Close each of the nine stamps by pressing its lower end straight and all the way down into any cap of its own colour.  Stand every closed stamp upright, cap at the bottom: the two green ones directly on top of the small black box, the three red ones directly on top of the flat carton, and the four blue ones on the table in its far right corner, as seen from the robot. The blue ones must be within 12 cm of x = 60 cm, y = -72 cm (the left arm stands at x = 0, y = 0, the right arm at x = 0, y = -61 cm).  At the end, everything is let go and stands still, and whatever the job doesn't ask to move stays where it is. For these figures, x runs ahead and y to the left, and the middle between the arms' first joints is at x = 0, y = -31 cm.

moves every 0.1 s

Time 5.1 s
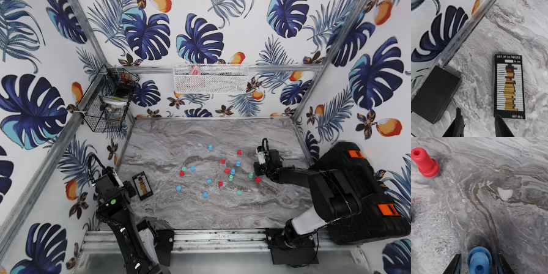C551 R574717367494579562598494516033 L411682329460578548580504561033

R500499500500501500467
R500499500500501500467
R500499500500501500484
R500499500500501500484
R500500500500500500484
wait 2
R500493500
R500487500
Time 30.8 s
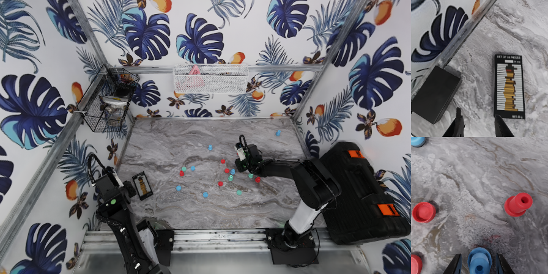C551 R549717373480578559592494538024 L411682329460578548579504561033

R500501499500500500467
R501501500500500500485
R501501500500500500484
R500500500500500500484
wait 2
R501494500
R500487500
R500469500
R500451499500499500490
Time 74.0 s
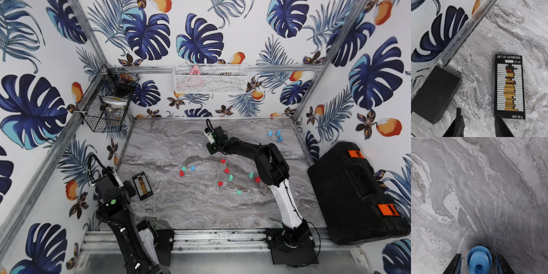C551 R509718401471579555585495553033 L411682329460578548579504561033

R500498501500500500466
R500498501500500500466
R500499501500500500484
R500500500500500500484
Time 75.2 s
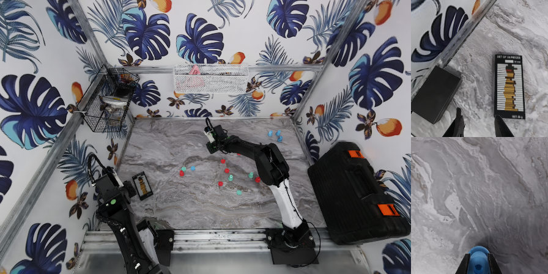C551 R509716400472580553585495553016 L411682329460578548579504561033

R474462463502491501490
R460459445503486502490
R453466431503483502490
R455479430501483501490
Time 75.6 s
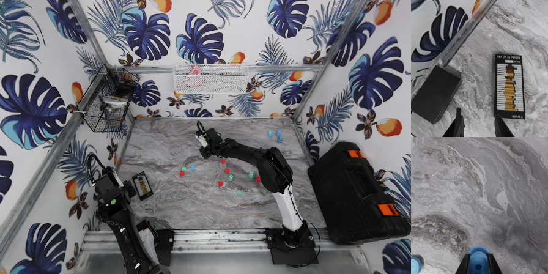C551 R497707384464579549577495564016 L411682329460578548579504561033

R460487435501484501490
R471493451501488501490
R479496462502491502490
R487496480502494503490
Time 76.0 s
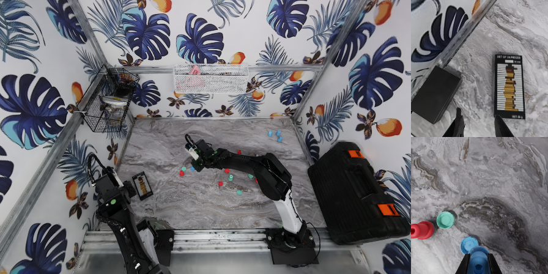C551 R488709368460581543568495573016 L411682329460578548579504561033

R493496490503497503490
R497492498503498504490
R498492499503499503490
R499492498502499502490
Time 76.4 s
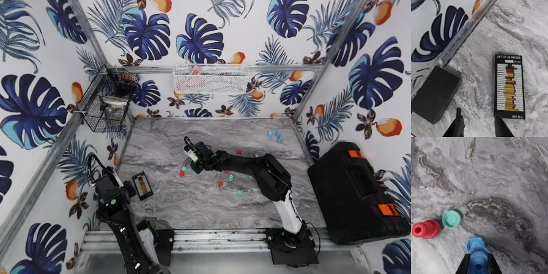C551 R486710366458580543567495574016 L411682329460578548579504561033

R499491498502499502490
R499491498502499502490
R499491498502499502490
R499491498502499502490
R499491498
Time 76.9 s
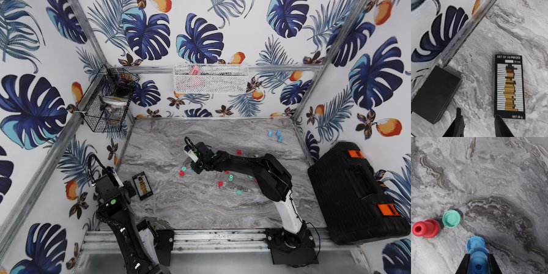C551 R487710366458580543567495574016 L411682329460578548579504561033

R498492499
R498495499
hold
R501502499
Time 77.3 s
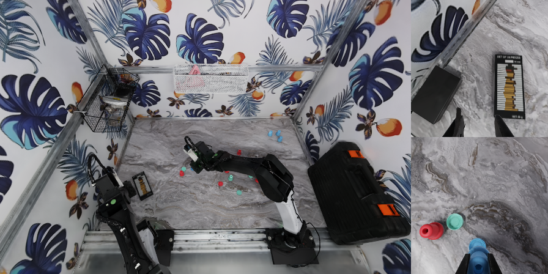C551 R486708366456578544566495575016 L411682329460578548579504561033

R501503499
R501502500
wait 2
R499504500
R497506501
R496511501
R495515502
R495519502
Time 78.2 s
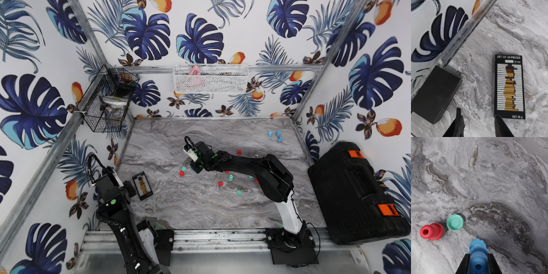C551 R485707367455578545566495575016 L411682329460578548579504561033

R496524501
R497527500
R499530499497500497490
R500529498497500497490
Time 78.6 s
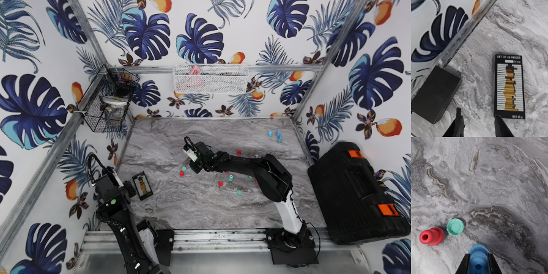C551 R484708367454576546566495575016 L411682329460578548579504561033

R501526498497500497490
R501524498497500497490
R501523499497500497490
R501523498497500497490
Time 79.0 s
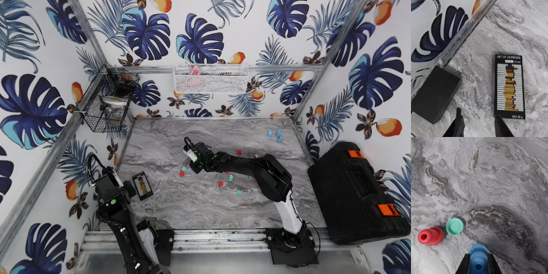C551 R484709367455577545566495575016 L411682329460578548579504561033

R501523499497500497490
R501520498498500497490
R501512499
R500503500
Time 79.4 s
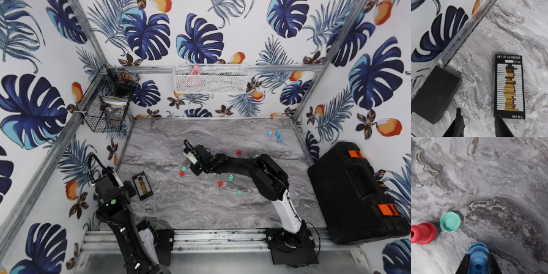C551 R485715367457579544566494575016 L411682329460578548579504561033

R499498500
R499498500
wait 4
R500500501
R499501501
R500503501
R500504501
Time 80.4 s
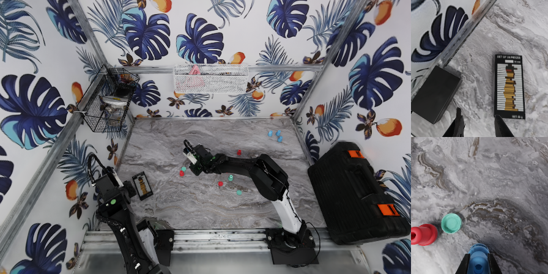C551 R484714367456578544566495575016 L411682329460578548579504561033

R500507500
R500510500
R504519497498500498490
R507526495496500496490
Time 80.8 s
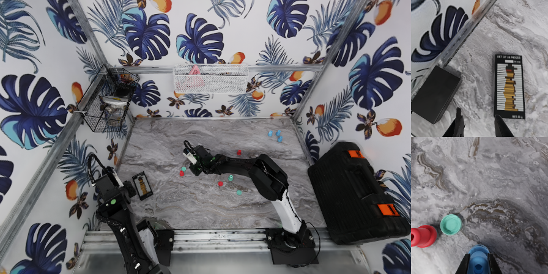C551 R484716367456578544566495575016 L411682329460578548579504561033

R507523495496500496490
R506518496496500496490
R506515495497500497490
R506515495497500497490
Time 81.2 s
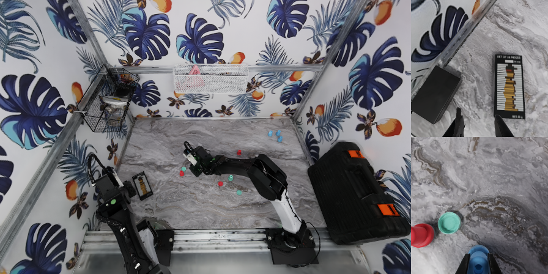C551 R484717367456578544566494575016 L411682329460578548579504561033

R506515496497500497490
R507515495496500496490
R506515495496500496490
R507514495496500496490
R506514495496500496490
R500496501500500500490
R493478506503500504490
R493463506503500504490
R493449506503500504490
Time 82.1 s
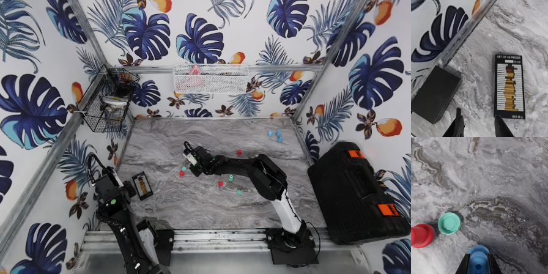C551 R484717366457579544566494575016 L411682329460578548579504561033

R493450506503500504490
R492452507504500506490
R492455507505500507490
R492456507506500507490
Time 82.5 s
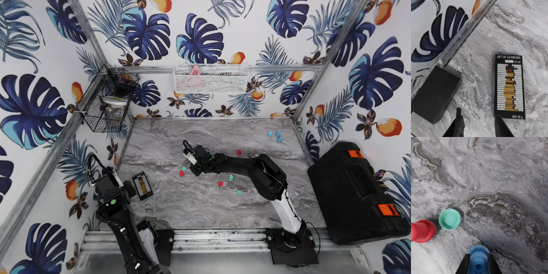C551 R485716366459581542565494575016 L411682329460578548579504561033

R490454508506500508490
R490454509507500509490
R489455509507500509490
R491464507506500507490
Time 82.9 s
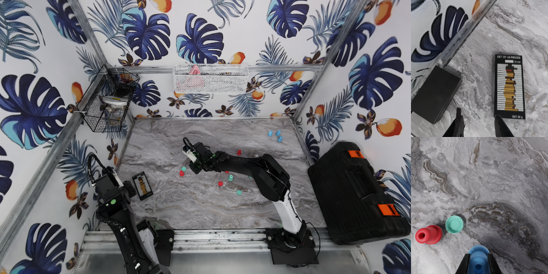C551 R484708367456578544566495575016 L411682329460578548579504561033

R499479509504502505490
R509495509501503502490
R528505517499507499490
R544508524498510499490
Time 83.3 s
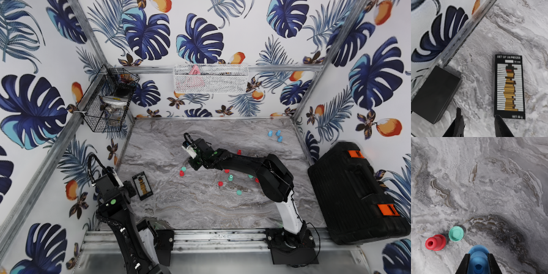C551 R485702370454575548567495574016 L411682329460578548579504561033

R565508536498515498490
R576507543498518499490
R579507545498519499490
R578507543498519499490
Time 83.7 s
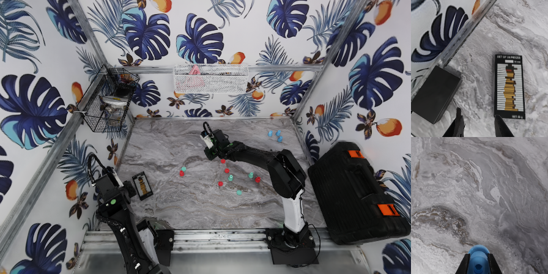C551 R508701385464575555580495559016 L411682329460578548579504561033

R577509541497519499490
R576510539497518499490
R579511534496518499490
R581511531496518499490
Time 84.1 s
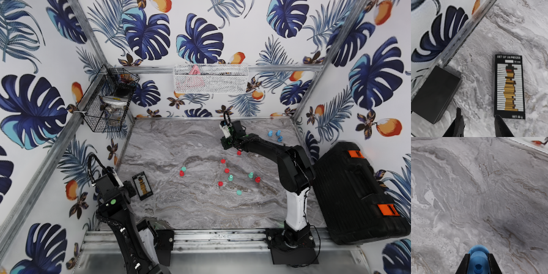C551 R532700400477575562591495541016 L411682329460578548579504561033

R583510524496518499490
R584509518496518499490
R585509512495518499490
R586511508495518499490
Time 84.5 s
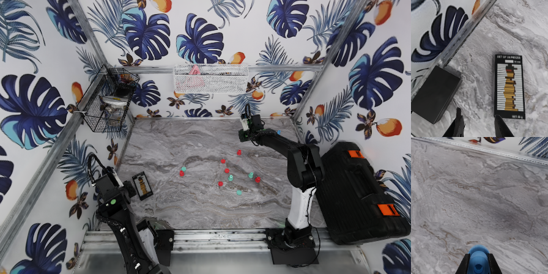C551 R559698410490574566598494520016 L411682329460578548579504561033

R587514505494518499490
R587515504493518500490
R584516504493517500490
R581514506494517500490
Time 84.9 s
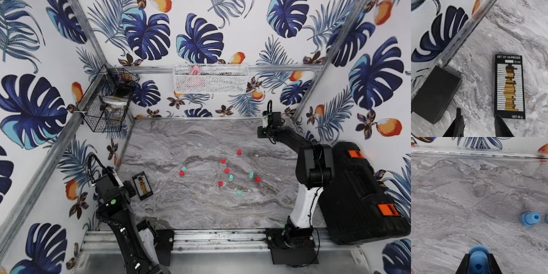C551 R587697414505575565600494499016 L411682329460578548579504561033

R568524508495514500490
R558541506494512501490
R537564501492508501490
R522574499492505501490
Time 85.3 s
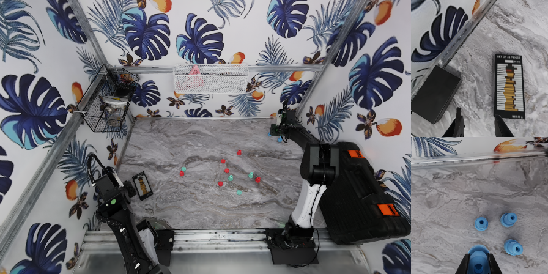C551 R606700417514575564599494486016 L411682329460578548579504561033

R509565498494502501490
R503555496495501501490
R502544496496501501490
R502539496496501501490
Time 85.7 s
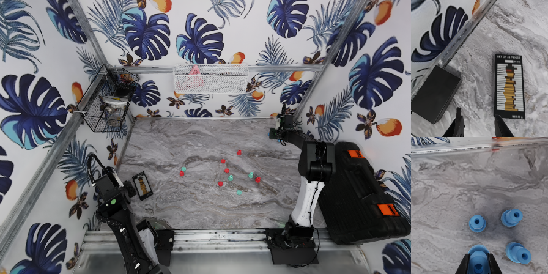C551 R607708418514575564599494485016 L411682329460578548579504561033

R501536494495501501490
R501537492494501501490
R501538490493501501490
R501538490493501501490
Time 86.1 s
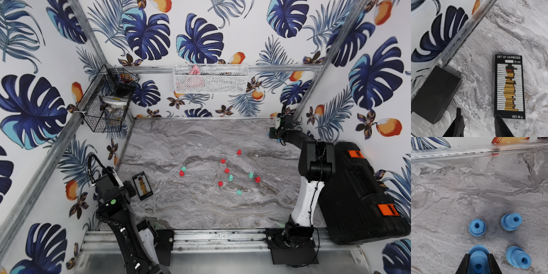C551 R607707419514574565599494485016 L411682329460578548579504561033

R501539490492501501490
R501538490492501502490
R501534490493501502490
R500521492495501501490
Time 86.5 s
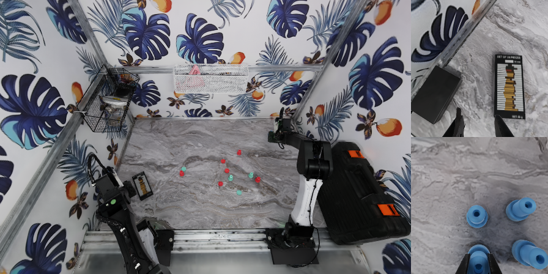C551 R606716417514578561599494485016 L411682329460578548579504561033

R500506498
hold
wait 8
R500499501500500500532 L508500501500502500500
R500499501500500500532 L515501502500503500500
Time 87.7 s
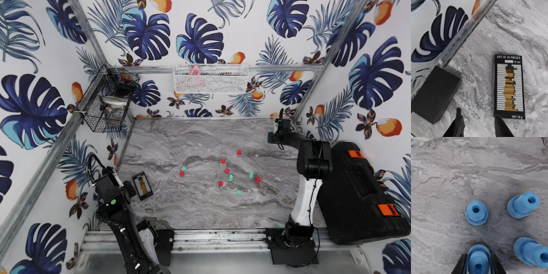C551 R606717416514579560599494485034 L412682329460577549580504560033

R500497501500500500525 L535503505500508499500
R500497500 L550506505499511499500
R500491500 L567511505498514499500
R500486499 L573515503497512499500
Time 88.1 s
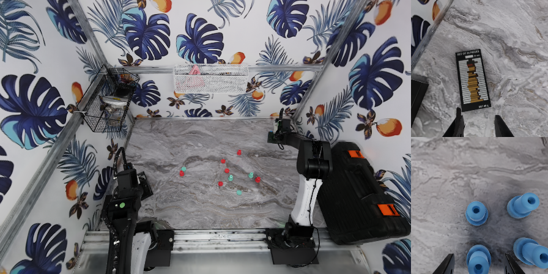C551 R606717416514579560599494485047 L434681333475576560593502537033

R507475494501501500500 L574515502497510500500
R514465488501503500500 L568514504498506501500
R525451478502506500500 L565511508499504502500
R535438471503508500500 L568504514503504501500
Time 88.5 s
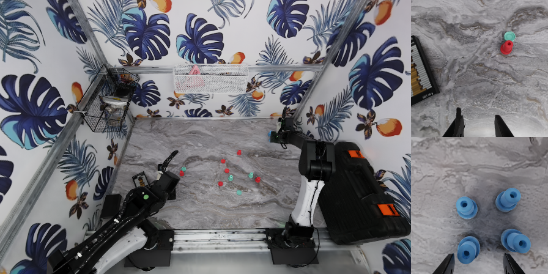C551 R611711413516580558598494481047 L462689333487582556599507513033

R535439469504508499500 L575496520507507498500
R529451469502507500500 L582493523508511495500
R516471474499504500500 L585494523507514495500
R509485478498503500500 L588493523507516495500
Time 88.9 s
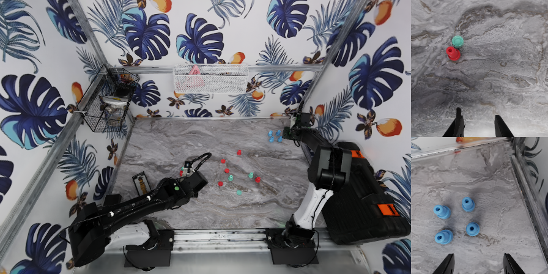C551 R621697408521578559596494473047 L489691337496581558600507497033

R502493483 L592496521506519496500
R500492487 L593498519505521497500
R498489491 L594500517503523497500
R498486493 L595500515503524498500
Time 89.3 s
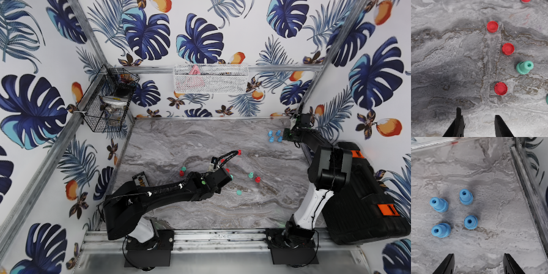C551 R621699406521580557596494473047 L518692343510580560597505477033

R498486494 L596502513502525498500
R499486494 L596504511502526499500
R499487496 L595505510501527500500
R499491498 L593506509501527500500
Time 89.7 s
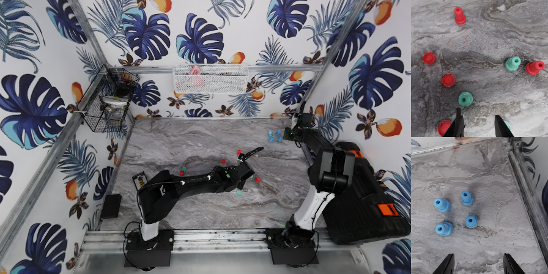C551 R621695405521578559596494473047 L548694348526579556589503455033

R499499498 L586508507501526501500
R500504498 L577512504500524502500
R500504499 L560519500500520503500
L544526497499517504500
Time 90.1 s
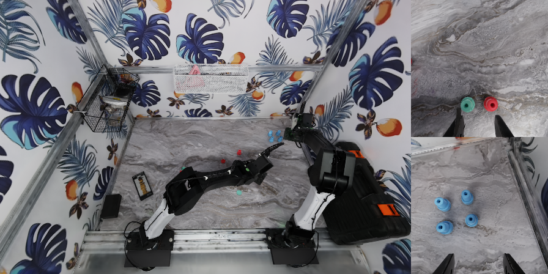C551 R621695404521578559596494473047 L572695351539577551578502438033

L523529493499512505500
L512527493499508505500
L506518493499505503500
L505511494500504502500
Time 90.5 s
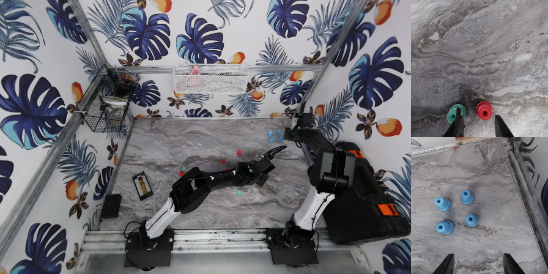C551 R621695404521578559596494473047 L575701351540579548574503433033

L505508495500503501500
L505508495
L505508495
L505508496
L504508496
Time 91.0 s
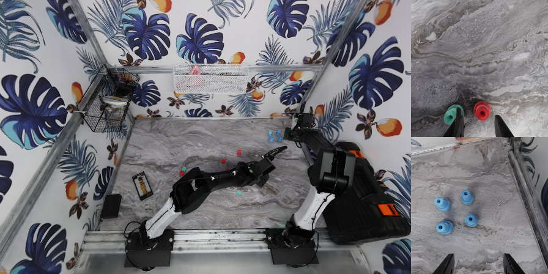C551 R621695404521578559596494473047 L576702350540579547573504432033

L503506498
L502502500
L501497501
L501496501
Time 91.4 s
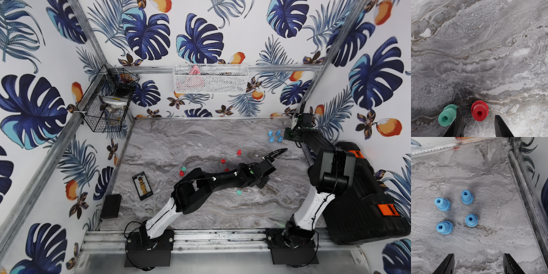C551 R621695404521578559596494473047 L577704349540579546572504431033

L501497501
L500497501
L500498501
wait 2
L501500502
L503501504
L503511504
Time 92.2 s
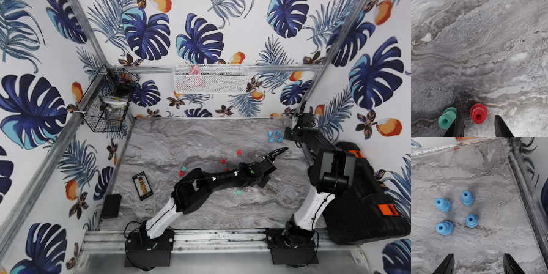C551 R621694404521578559596494473047 L578702350541578547572503431033

L501523503
L498532501
L496534500
L494530499
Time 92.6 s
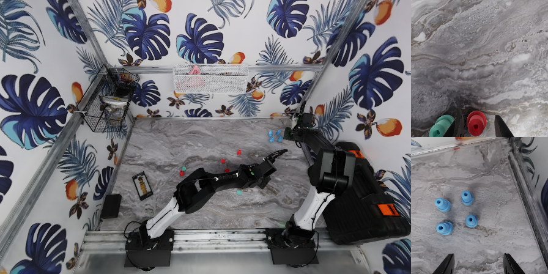C551 R621695404521578559596494473047 L579707350542578547572503431033

L494524499
L495517500
L495514500
L494514499
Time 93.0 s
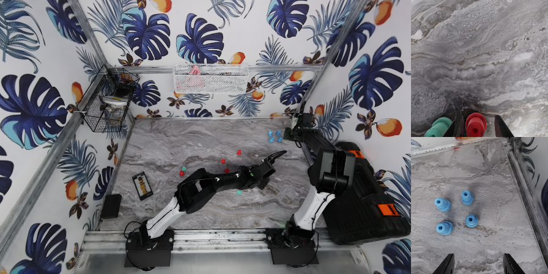C551 R621695404521578559596494473047 L579709350542577547572503431033

L493515499499500503500
L493515499499500503500
L494514499499500503500
L496509499
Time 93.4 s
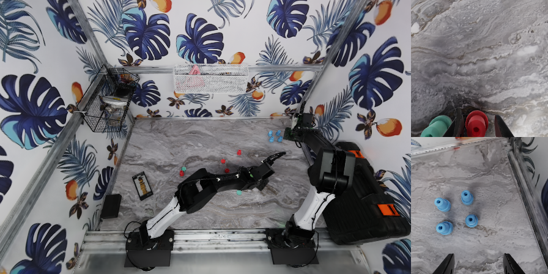C551 R621695404521578559596494473047 L578712350541578547572504431033

L498504499
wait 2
L500498500
L500498500
L500498500
L500497501
L500497501
L500497501
L501497500
L501497500
L500497500
L500497501
L500497501
L501497500
L501498500
L501498500
L500498501
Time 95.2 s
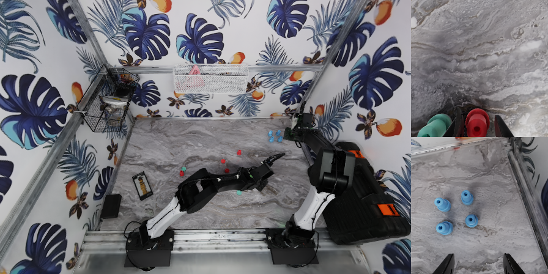C551 R621695404521578559596494473047 L578713349540579546572504431033

L500498500500500500467
L500498500500500500467
L501498500500500500485
L500498500500500500484
L500498500500500500484
L500498500
L500498500
L500491500
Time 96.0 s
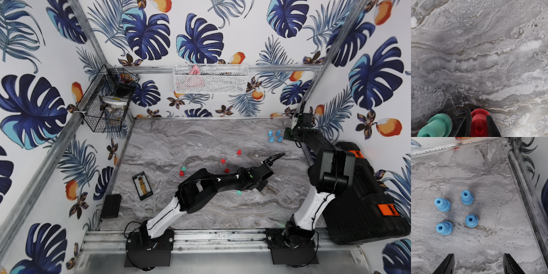C551 R621695404521578559596494473047 L578713349540579546572504431016

L501485500
L501468501
L501452501
L499442502
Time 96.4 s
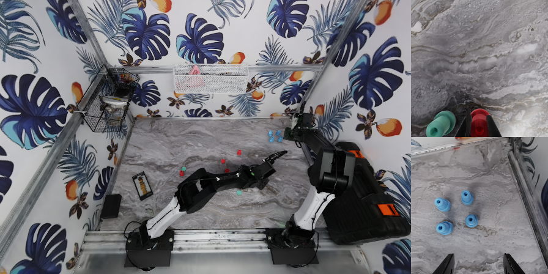C551 R621695404521578559596494473047 L578710350538580546572505431016

L495439502
L484450504
L474465507
L458483512
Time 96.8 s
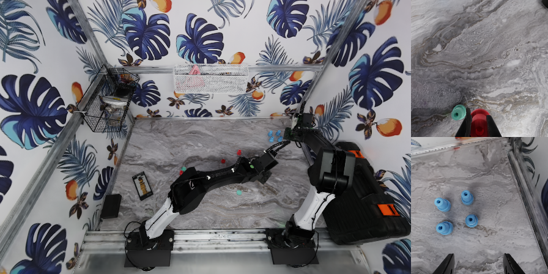C551 R621695404521578559596494473047 L575691350541578547572504430016

L447498517
L436510521
L434512525
L440511525501502496490
